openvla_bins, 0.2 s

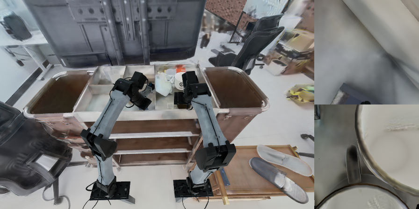R 166 -22 732, 7 13 99, 100 4 -7, 93. L -65 10 734, 28 35 89, 78 46 -43, 0. Camera 958, -2 -66 -75

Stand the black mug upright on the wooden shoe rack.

128 128 128 128 127 128 143 121 126 132 129 128 127 0
